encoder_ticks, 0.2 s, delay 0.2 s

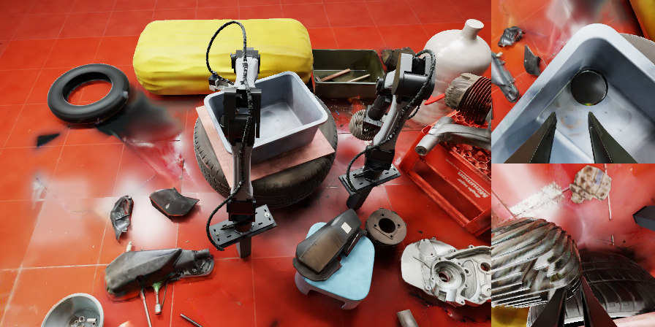R joints -38 97 44 -38 -7 94, 207 -383 212, 7 10 -99, -74 67 2, 21. L joints -26 112 101 -74 -22 -66, 381 135 380, 24 29 -92, 66 -75 -6, 45. Camera -410 397 1207, 54 -21 -82, -39 -92 -1
1619,3153,2548,1620,1966,3123,21,1754,3321,3201,1208,1803,1303,45

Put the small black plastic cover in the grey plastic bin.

1690,3000,2791,1251,1952,2997,0,2001,3225,3173,1152,1919,1692,46
